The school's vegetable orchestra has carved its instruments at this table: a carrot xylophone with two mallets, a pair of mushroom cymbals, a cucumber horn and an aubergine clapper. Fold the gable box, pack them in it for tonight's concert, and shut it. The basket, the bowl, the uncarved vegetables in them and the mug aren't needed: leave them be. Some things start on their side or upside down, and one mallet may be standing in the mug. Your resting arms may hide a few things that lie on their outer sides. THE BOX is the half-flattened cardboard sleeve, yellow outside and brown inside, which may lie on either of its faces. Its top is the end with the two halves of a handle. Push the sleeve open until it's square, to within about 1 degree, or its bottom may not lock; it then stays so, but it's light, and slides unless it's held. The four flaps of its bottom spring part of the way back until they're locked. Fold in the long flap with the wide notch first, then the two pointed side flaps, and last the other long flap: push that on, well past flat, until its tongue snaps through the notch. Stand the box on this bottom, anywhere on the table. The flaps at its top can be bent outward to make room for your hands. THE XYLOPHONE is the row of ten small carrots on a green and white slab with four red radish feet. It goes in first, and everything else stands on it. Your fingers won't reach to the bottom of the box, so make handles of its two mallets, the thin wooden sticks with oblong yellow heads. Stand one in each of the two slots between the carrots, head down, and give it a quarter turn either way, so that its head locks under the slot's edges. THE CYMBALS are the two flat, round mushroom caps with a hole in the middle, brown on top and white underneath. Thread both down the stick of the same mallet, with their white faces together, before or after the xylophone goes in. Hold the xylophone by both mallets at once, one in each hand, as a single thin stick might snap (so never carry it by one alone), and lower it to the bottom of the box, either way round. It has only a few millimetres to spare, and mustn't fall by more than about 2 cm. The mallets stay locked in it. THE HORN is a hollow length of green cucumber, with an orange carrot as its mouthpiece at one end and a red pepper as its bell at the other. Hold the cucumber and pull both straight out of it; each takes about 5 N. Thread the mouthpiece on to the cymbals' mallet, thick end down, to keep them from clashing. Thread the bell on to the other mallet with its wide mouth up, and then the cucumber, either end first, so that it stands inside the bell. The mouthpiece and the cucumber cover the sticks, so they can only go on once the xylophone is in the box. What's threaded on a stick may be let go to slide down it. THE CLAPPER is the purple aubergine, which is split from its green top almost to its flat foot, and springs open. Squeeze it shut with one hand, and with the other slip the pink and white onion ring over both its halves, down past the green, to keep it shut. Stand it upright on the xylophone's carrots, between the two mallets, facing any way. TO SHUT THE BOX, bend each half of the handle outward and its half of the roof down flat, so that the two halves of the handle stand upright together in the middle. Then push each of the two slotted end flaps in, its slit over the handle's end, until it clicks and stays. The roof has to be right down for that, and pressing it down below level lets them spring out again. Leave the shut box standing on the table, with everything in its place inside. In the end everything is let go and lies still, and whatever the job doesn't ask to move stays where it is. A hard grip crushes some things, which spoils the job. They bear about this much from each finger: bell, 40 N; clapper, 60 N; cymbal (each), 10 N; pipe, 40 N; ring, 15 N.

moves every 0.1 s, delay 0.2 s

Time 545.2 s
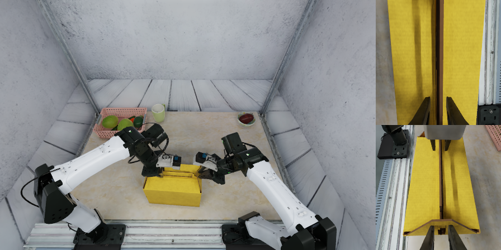C548 R512666331426567505508502600018 L475671334531595496495497400022

R500505500 L501495500
R500502500 L501497500
hold
hold
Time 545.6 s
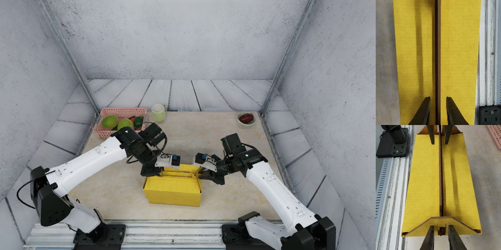C548 R512668331426567505508501600018 L475669333533594498494499400022

hold
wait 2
L501500500500500500494
L501500500500500500494
L501500500500500500489
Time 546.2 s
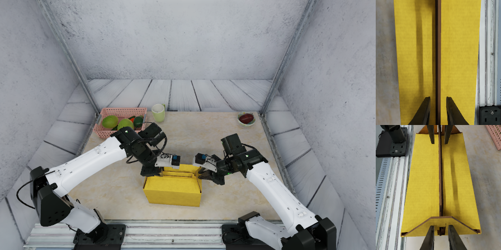C548 R512668331426567506508500600018 L475669333533594498495499400019

L501500500500500500491
L501500500500500500493
L501500500500500500495
L500500500500500500495
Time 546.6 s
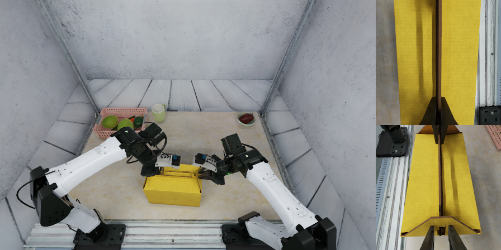C548 R512668331426567506508500600018 L475669333534594498495499400005

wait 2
L500500500500499500504
L500499500
L500498500
L500497500
L500496500
L500496500
L500496500
L500496500
L500496500
L500497500
L500498501
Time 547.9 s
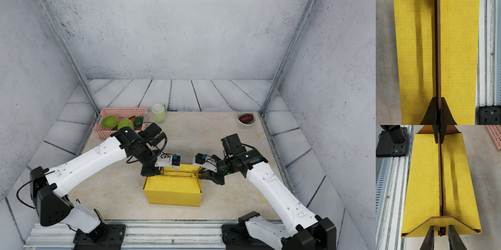C548 R512668331426567506508500600018 L475668333534594498495499400005

hold
hold
hold
hold
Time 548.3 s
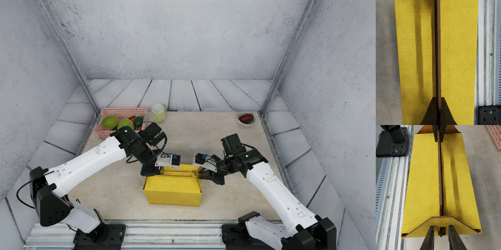C548 R512668331426567506508500600018 L475667333534594498495499400005

hold
R501500501 L500500501
R502500501 L500499501
R502500501
R502499501 L500498501
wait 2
R507499501
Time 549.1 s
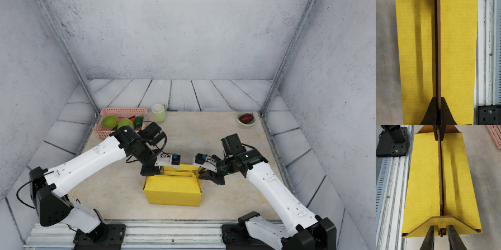C548 R512668331426567506508501600018 L475667333534594498495499400005

R512499501
R510498501
R509497499
R508496498
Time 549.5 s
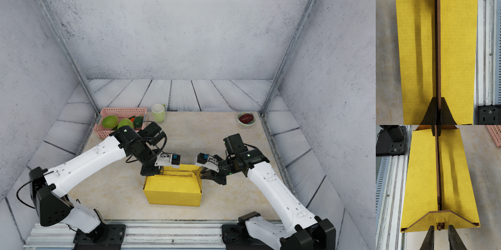C548 R515669332427568507510501599018 L475667333534594498495499400005

R509495499
R506495499
R505494499502498501500
R506493500502498501500
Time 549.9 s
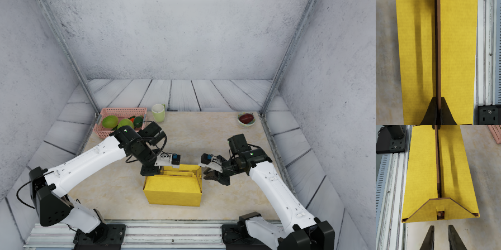C548 R518669331427568506510502599018 L475667333534594498495499400005

R507493501
R507493501502498502500
R504494500501498502500
R501494500
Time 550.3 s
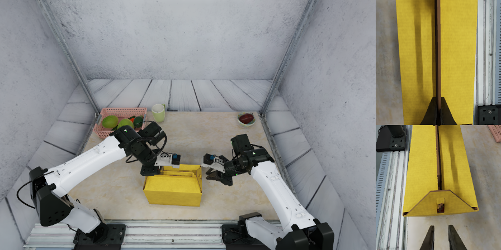C548 R521669331427568507510501599018 L475667333534594498495499400005

R499494500
R499493501
R499493501
R499493502
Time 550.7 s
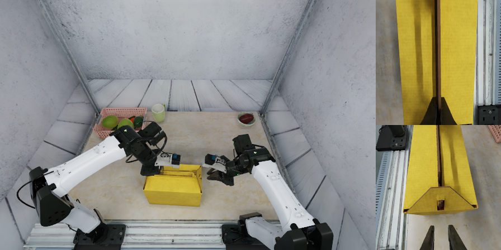C548 R521669331427568506509501600018 L475667333534594498495499400005

R499495501
R500498501
hold
hold
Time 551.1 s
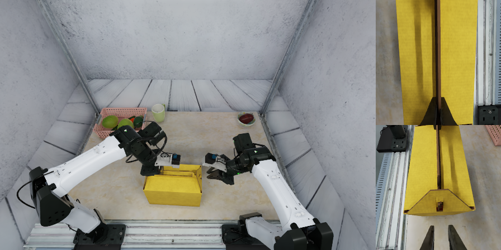C548 R521667331426567506508500600018 L475667333534594498495499400005

hold
hold
L500500500500501500514
L500500500500501500507
hold
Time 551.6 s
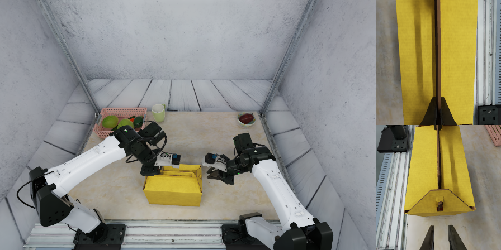C548 R521667331426567506508500600018 L475667333534594498495499400008

L499502498
L499502498
L498502498
L498502498
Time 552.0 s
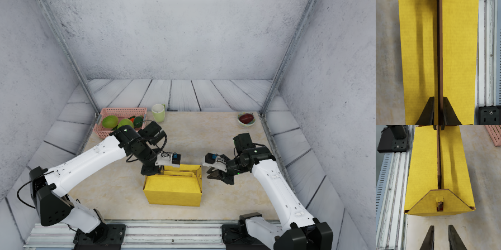C548 R521667331426567506508500600018 L476666334534594498495500400012

L498505498
L499509498
L499509498
L499511498
L499510499
L499511499
L499508499
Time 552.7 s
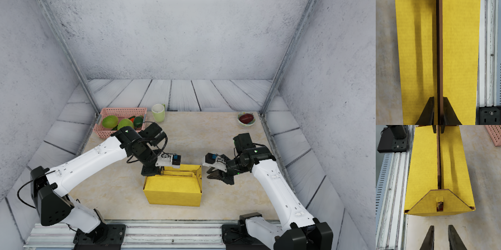C548 R521667331426567506508500600018 L475669333534594497495499400012

L500506499
L500505499
L499506499
L498505498
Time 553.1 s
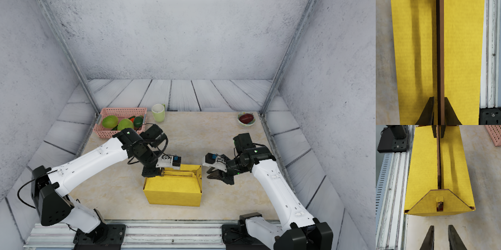C548 R521667331426567506508500600018 L476671334533594497495499400012

L498504498
L499503498
L499503498
L498503498
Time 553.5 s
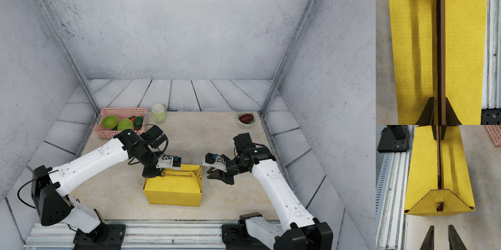C548 R521667331426567506508500600018 L476672334533594497495499400012

L498502498
L498502498
L498501498
L498501498
